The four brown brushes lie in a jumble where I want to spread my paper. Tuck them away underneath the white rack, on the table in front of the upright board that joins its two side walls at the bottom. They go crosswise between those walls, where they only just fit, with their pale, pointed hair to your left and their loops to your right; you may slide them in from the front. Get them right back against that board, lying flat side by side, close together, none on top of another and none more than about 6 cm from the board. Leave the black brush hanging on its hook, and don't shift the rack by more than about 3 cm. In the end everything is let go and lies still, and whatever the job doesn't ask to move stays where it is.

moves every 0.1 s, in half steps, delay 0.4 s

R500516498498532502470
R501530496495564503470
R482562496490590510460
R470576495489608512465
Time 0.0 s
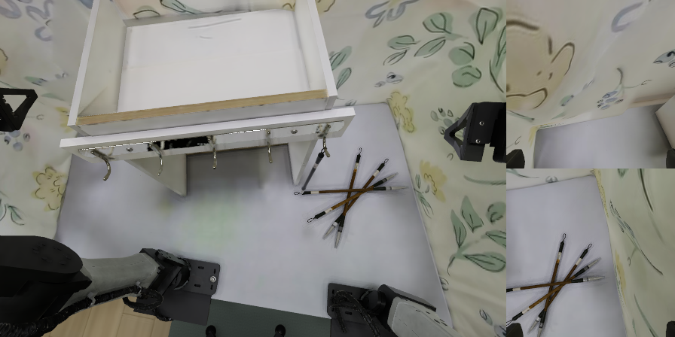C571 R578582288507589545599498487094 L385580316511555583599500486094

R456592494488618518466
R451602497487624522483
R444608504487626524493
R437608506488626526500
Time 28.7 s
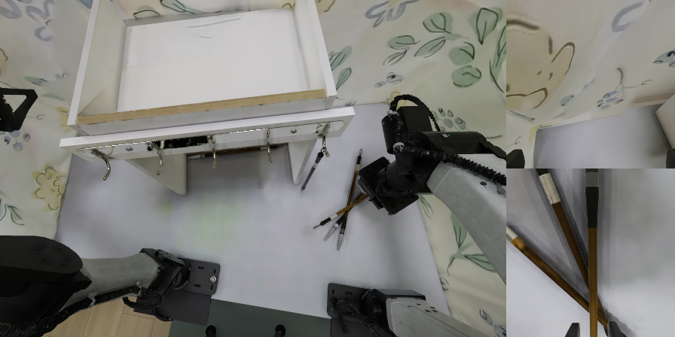C571 R558640280501600501549500413019 L385580316511555583599500487094

R500544500
R498532502
R497528497
R497526497
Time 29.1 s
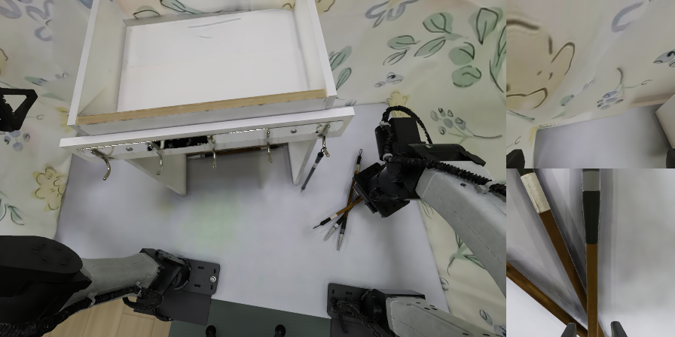C571 R558648279501600501549500413023 L385580316511555583599500487094

R498526498
R498524498
R499522496
R497518497
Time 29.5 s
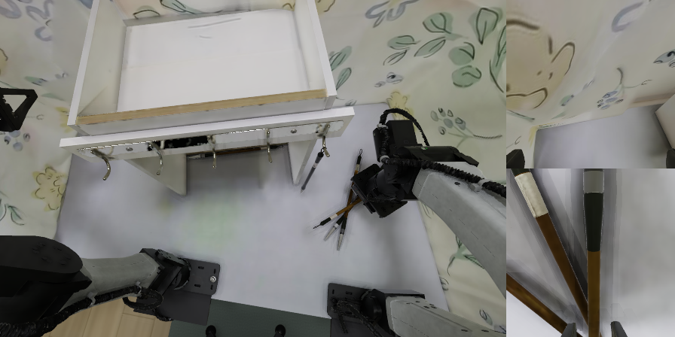C571 R558650279501600501550500413023 L385580316511555583599500487094

R498512500
R498508502498500502477
R498508500498502502477
R498508500498500502491
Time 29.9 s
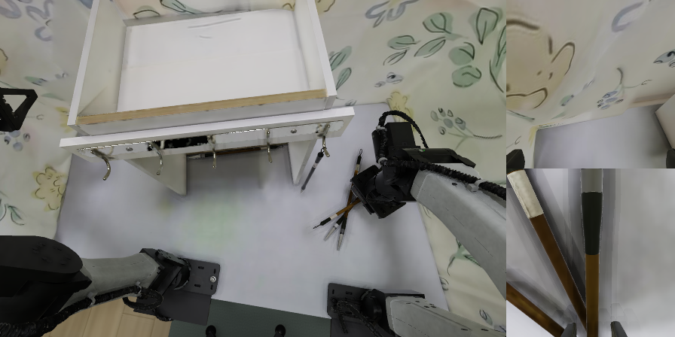C571 R558651279501600501550500413023 L385580316511555583599500487094

R498506502498502502494
R498506500498502502494
R498506502498500502494
R497484487492502500494
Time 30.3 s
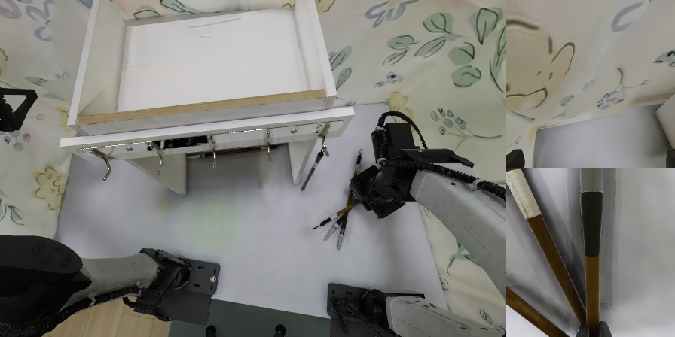C571 R558651279501600501550500413007 L385580316511555583599500487094

R497462475487500501494
R499434487494502501494
R499408506502502500494
R498420510
R498442500
R500468484
R500476484
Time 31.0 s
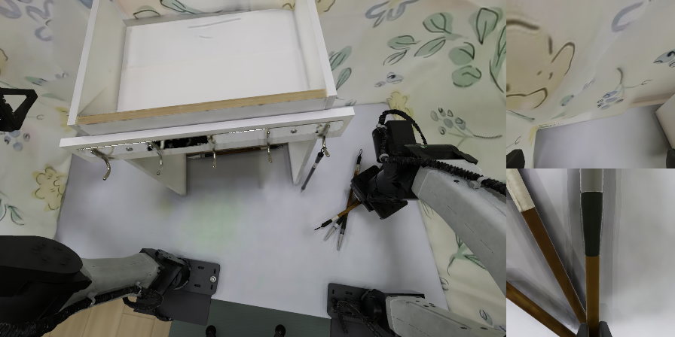C571 R558648278501600498550498413007 L385580316511555583599500487094

R500478492
R498482500
R500492500
hold
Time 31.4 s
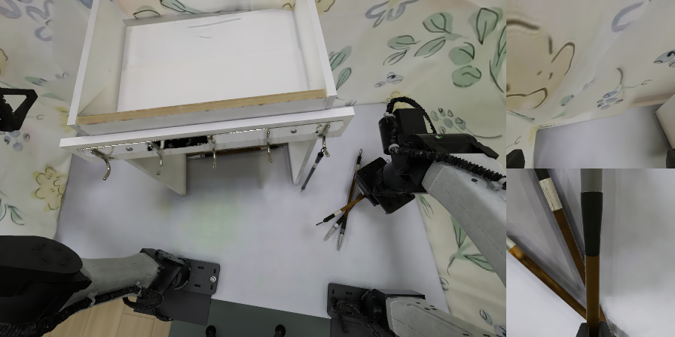C571 R558642280501600500550499413007 L385580316511555583599500487094

hold
hold
hold
hold
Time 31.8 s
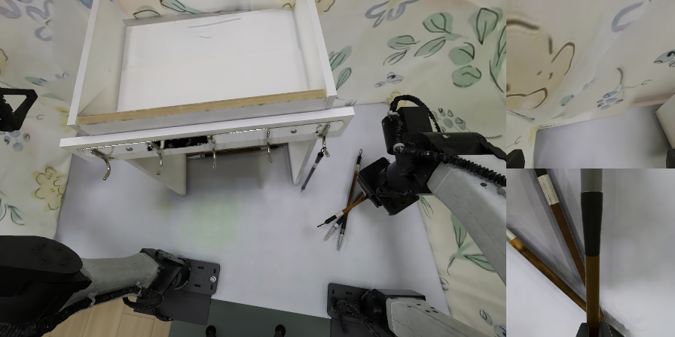C571 R558639279501600500550499413007 L385580316511555583599500487094

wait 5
R504500501502474500494
R509500498502446500494
R519500490502416498494
R530502484502396498494
R534506475503386497494
R534510469501380496494
R526512465501378494494
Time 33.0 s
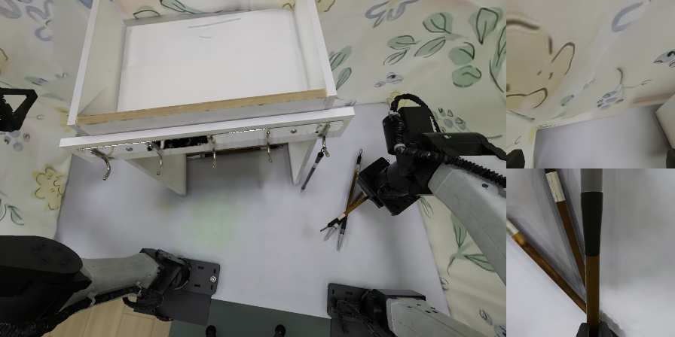C571 R559639279501600501559500420007 L385580316511555583599500487094

R522512464501378494494
R514512456502380492494
R507512452502382490494
R495512441503388488494
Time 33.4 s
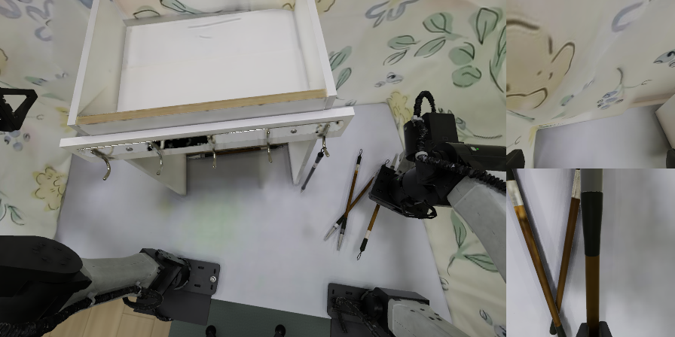C571 R564638276502600503590500456007 L385580316511555583599500487094

R486512433501392488494
R471514430501406486494
R459514427500416484494
R438516439504432480494
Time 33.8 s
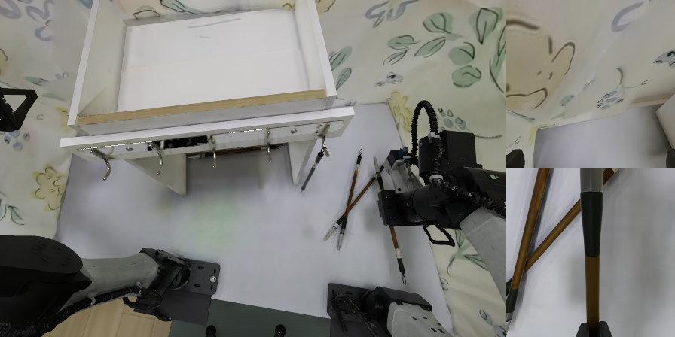C571 R566637269503600507600496509007 L385580316511555583599500487094

R428516453509446479494
R402516480517456481494
R387516503522468482494
R370518530528476484494
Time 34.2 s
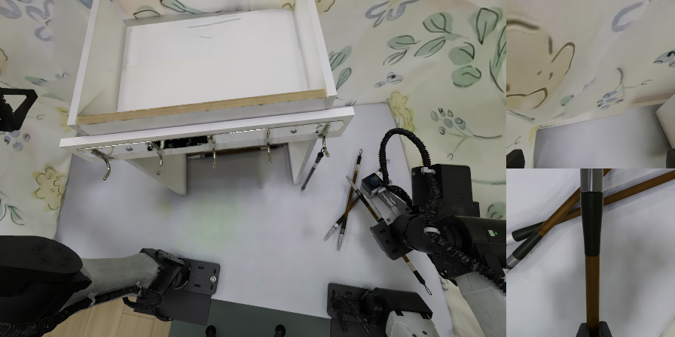C571 R560637260505598517585487550007 L385580316511555583599500487094

R362518557534486485494
R354514578538494488494
R340500591543494493494
R332494592544494495494
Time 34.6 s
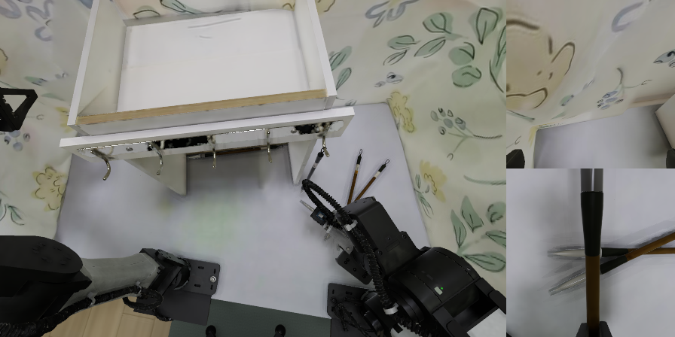C571 R541637255504596527559476577007 L385580316511555583599500487094

R333496586543494493494
R336502582541490491494
R340504583541486489494
R353504598543480491494
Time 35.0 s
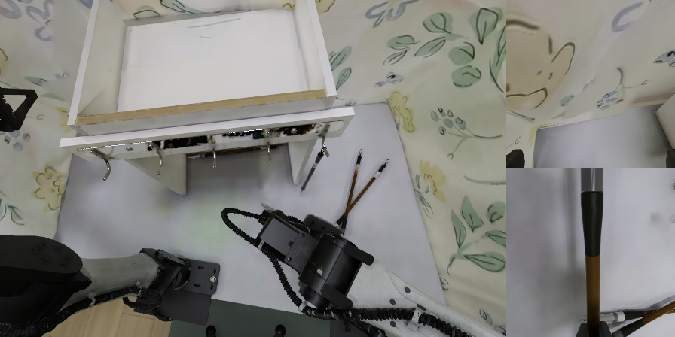C571 R520642261514593535545463581007 L385580316511555583599500487094

R365502611545474492494
R387502629545464492494
R399502639545456492494
R424506637540448495494
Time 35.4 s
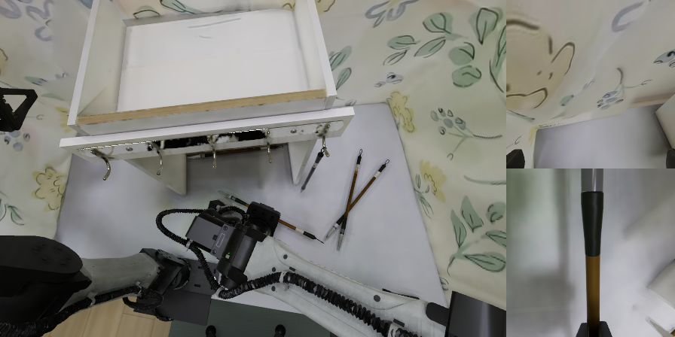C571 R494643272516585550536448578007 L385580316511555583599500487094

R438508632537444498494
R456518613531440499494
R469536593524438495494
R481542576513446495494
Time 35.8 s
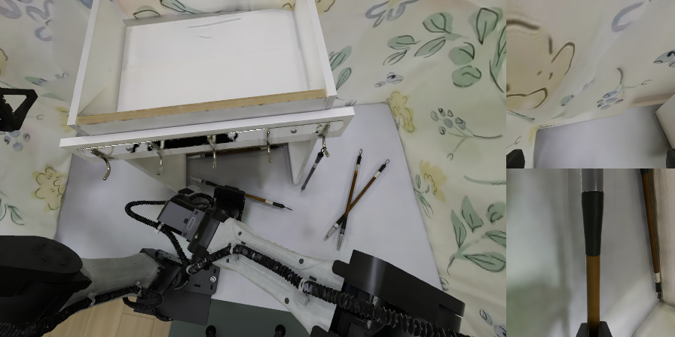C571 R477645287508576564522436573007 L385580316511555583599500487094

R486542562509456498494
R491536547506470499494
R498536534504480499494
R496532520502488498494
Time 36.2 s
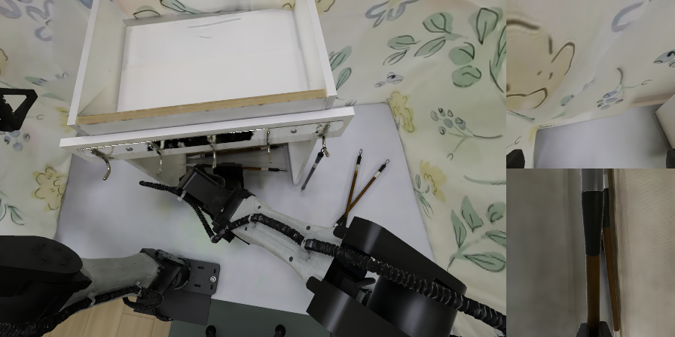C571 R475647303492569572504428569007 L385580316511555583599500487094

R495528511502490498494
R494526509502494500494
R494524509504494501494
R496524509
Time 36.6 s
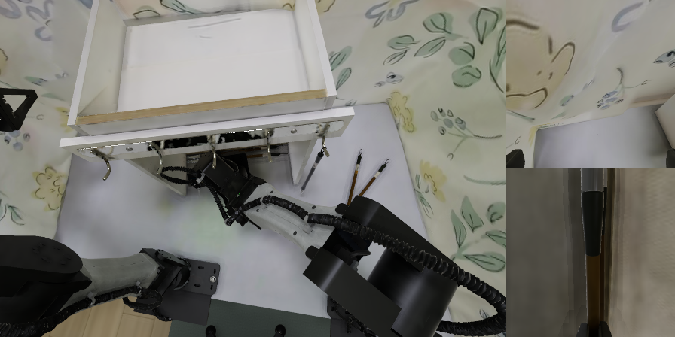C571 R476650310484568571495427569007 L385580316511555583599500487094

R496522509
R498518508
R499508506
R497500505
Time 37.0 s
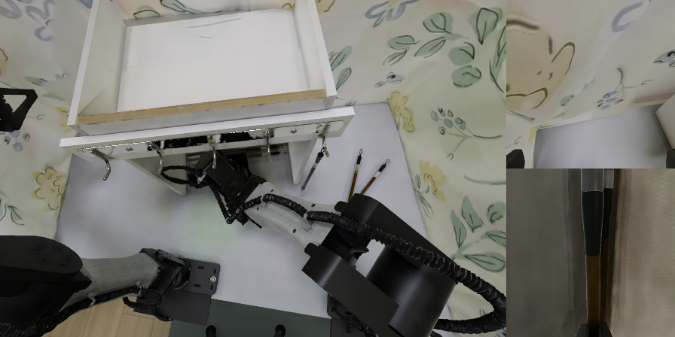C571 R475650310483569571493428569007 L385580316511555583599500487094

hold
hold
hold
hold
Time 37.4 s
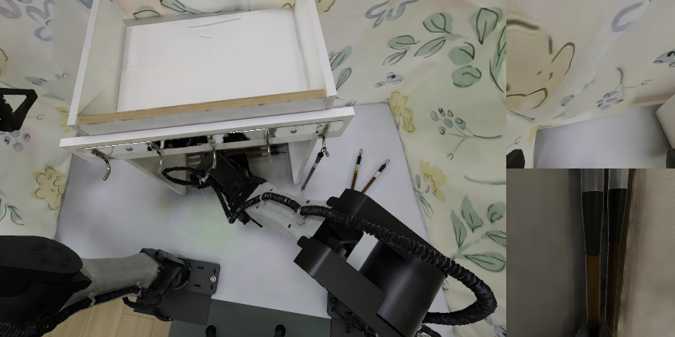C571 R475653311482568571492427568007 L385580316511555583599500487094

hold
R505500497498502500514
R507498495497502497510
R516486475495502497510
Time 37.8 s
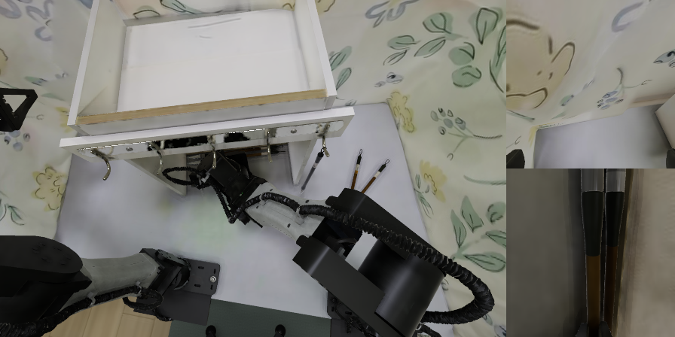C571 R475653311482567572492426567007 L385580316511555583599500487094

R528482449487500493500
R557470408482496490512
R581458377476494488512
R594456353472490488516
R599458348472488490510
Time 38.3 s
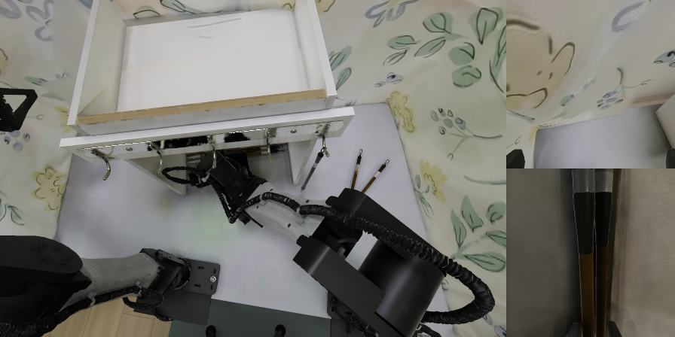C571 R475652312482566573493425566017 L385580316511555583599500487094

R611470344468486487508
R622484341463482483500
R628486348457474480500
R633488355453466479500
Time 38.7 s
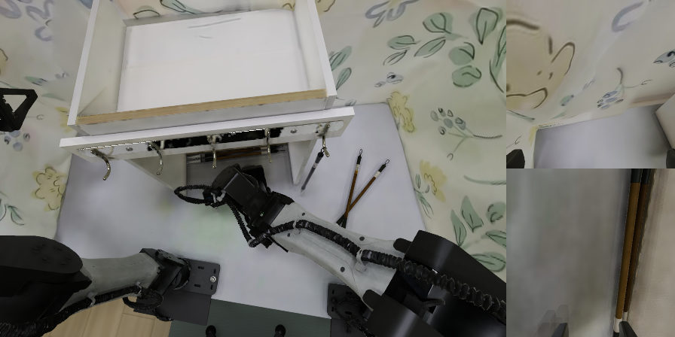C571 R488647296483573566487432572036 L385580316511555583599500487094

R636484385453456481500
R643486409453452481500
R649486449453454481500
R645482473451452481500
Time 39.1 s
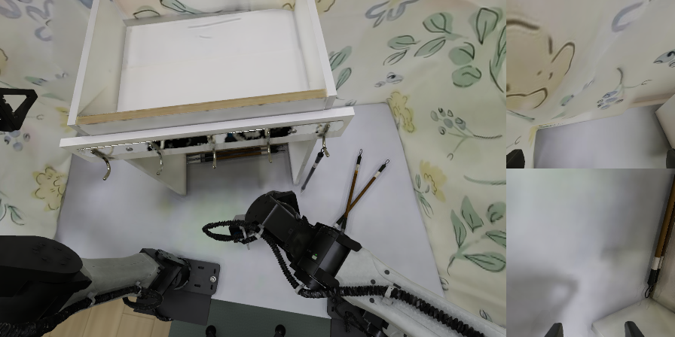C571 R504640276479581554478442579041 L385580316511555583599500487094

R637468512449462480500
R623456538449468482500
R596462554449474480500
R579470559449482478500
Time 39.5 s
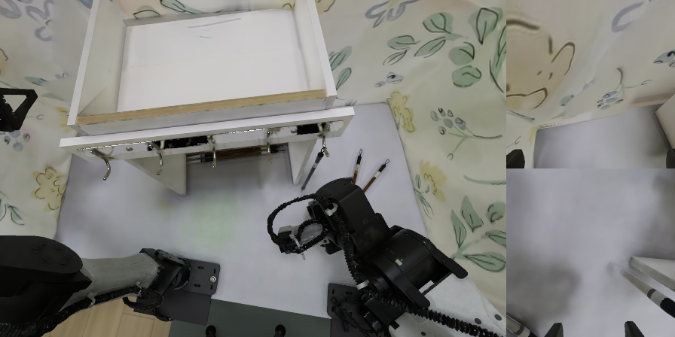C571 R529637271481591537468458585041 L385580316511555583599500487094

R548482550462486479500
R534498540467492480500
R522518503472496488500
R513528480475498492500
